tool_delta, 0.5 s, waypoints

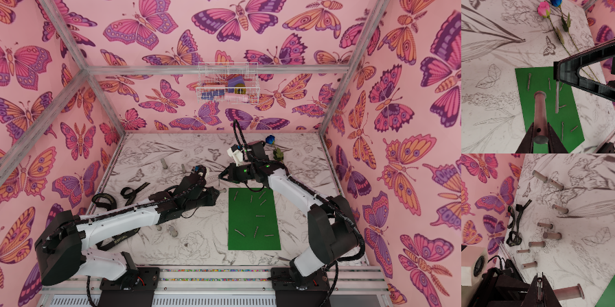R -40 688 444, -82 54 19, 57 76 30, 5. L -60 724 392, 54 64 54, 83 -52 -21, 13. Camera 882, 0 78 63, 100 1 0

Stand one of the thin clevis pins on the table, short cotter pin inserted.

R492499513500498500495 L500500500500500500487
